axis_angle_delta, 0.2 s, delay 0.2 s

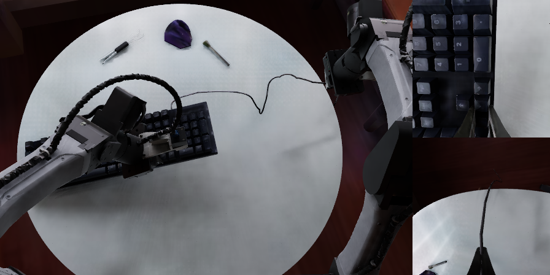R 460 -344 109, 16 0 -99, -98 -13 -16, 2. L 286 62 91, 12 -48 -87, -98 -18 -4, 17. Camera 21 0 868, 37 -6 -93, -2 -100 5

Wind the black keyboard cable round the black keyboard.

right position: -5.0 0.0 7.1; rotation: 0.17 -0.49 0.86 8.8; gripper: 0.0
left position: 1.4 -1.6 -0.3; rotation: 0.71 -0.60 0.38 2.2; gripper: 0.0
